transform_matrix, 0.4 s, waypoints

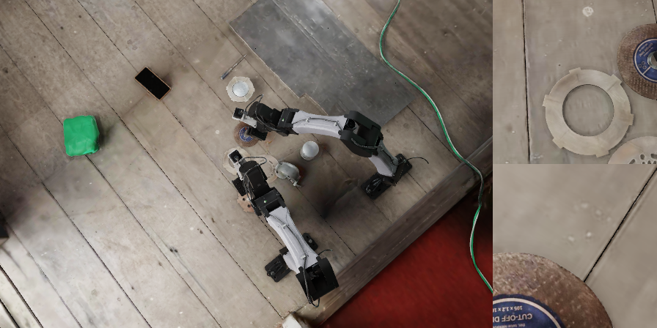R 467 42 6, 45 29 -84, 55 -84 0, 55. L 339 183 134, 62 -7 -78, -8 -100 3, 0. Camera 167 309 1461, 13 -11 -98, -63 -78 0
right matrix: 0.706 0.548 0.450 0.467 0.464 -0.837 0.290 0.042 0.535 0.004 -0.845 0.006; gripper: 0.055
left matrix: 0.782 -0.080 0.619 0.339 -0.047 -0.997 -0.069 0.183 0.622 0.025 -0.783 0.134; gripper: 0.000

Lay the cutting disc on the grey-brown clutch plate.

right matrix: 0.704 0.548 0.452 0.467 0.464 -0.837 0.291 0.041 0.537 0.004 -0.843 0.004; gripper: 0.050
left matrix: 0.781 -0.081 0.620 0.339 -0.047 -0.996 -0.071 0.183 0.623 0.026 -0.782 0.134
